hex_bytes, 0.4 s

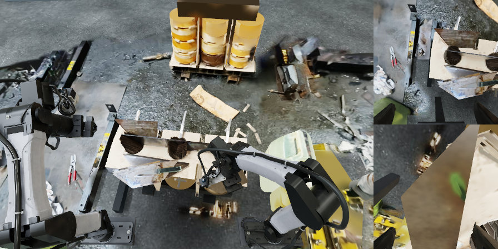R 135 853 295, -3 100 2, -38 -3 93, 92. L -367 576 375, 2 88 47, 100 -2 0, 92. Camera 889, -2 83 56, 100 3 0

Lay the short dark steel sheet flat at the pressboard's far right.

82180E89080684A7EB000800800800800800800000
